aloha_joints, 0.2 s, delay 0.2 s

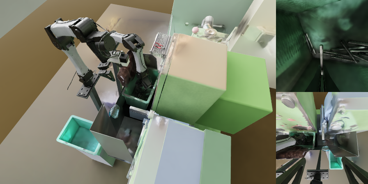R joints -14 77 99 -84 -5 -13, 276 -261 605, 47 -1 -88, -1 -100 1, 92. L joints -32 157 85 -33 -13 -23, 305 70 77, -9 33 -94, -20 -93 -31, 6. Camera 534 -695 1200, -17 50 -85, 95 31 -1
[-0.551, 2.736, 1.488, -0.581, -0.225, -0.404, 0.06, -0.246, 1.339, 1.720, -1.463, -0.088, -0.223, 1.00]

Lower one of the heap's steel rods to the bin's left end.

[-0.532, 2.870, 1.493, -0.516, -0.390, -0.610, 0.00, -0.246, 1.339, 1.720, -1.463, -0.088, -0.223, 1.00]
